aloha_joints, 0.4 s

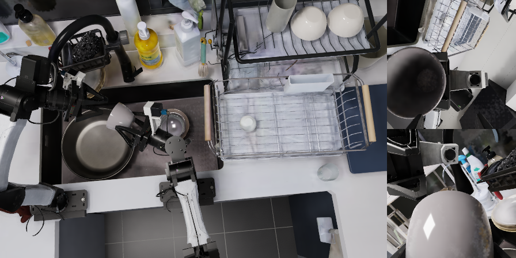R joints 9 25 15 20 -50 45, 193 -71 480, 52 85 12, 72 -36 -60, 72. L joints -24 86 101 -77 55 -58, 223 -20 554, -7 -86 -51, 36 -50 79, 50. Camera -105 -261 1447, 26 -1 -97, -9 -100 -2
[-0.411, 1.496, 1.770, -1.339, 0.962, -1.012, 0.52, 0.156, 0.434, 0.268, 0.347, -0.864, 0.777, 0.76]

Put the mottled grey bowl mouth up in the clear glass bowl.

[-0.411, 1.495, 1.770, -1.338, 0.964, -1.011, 0.53, 0.162, 0.419, 0.276, 0.413, -0.868, 0.768, 0.33]
